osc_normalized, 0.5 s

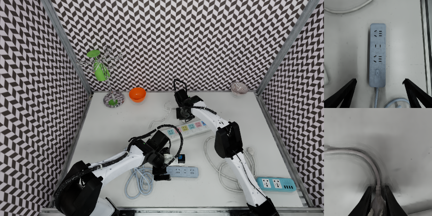R 529 -45 14, 36 1 -93, 4 -100 0, 24. L 194 55 78, -2 -48 -88, -100 3 1, 93. Camera -86 80 883, 62 1 -79, 0 -100 -1

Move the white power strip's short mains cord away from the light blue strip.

[0.125, -0.014, 0.009, 0.011, -0.105, 0.001, 1.00, 0.000, 0.000, 0.000, 0.000, 0.000, 0.000, -1.00]
